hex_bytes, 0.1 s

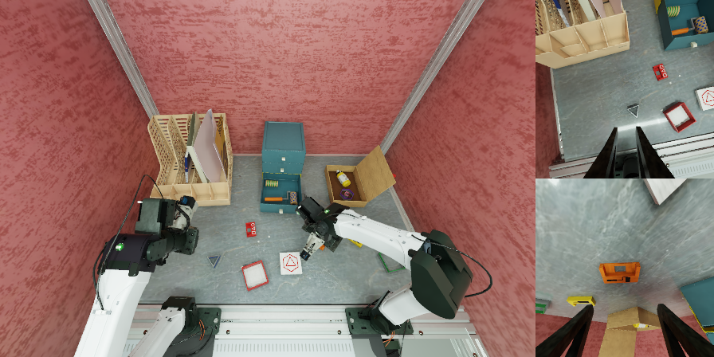R 213 731 315, 21 94 28, -76 -2 65, 81. L -226 585 246, 9 87 49, 98 1 -19, 26. Camera 799, 1 78 63, 100 -1 0

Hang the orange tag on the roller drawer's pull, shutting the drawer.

8007FB7FD8008008001F37E97D27D881C80E7C9B87
